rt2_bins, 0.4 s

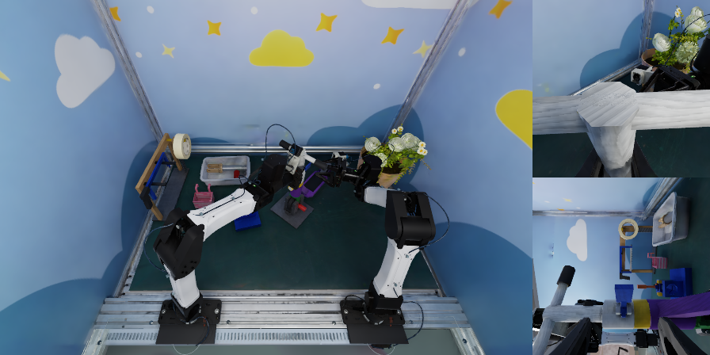R 456 -164 224, 27 96 0, 0 0 -100, 58. L 412 -71 285, 73 -64 -26, -66 -75 0, 24. Camera -142 54 870, 65 0 -76, 0 -100 0

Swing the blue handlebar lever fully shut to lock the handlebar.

0 131 140 128 128 128 128 100 128 128 128 128 128 128 255
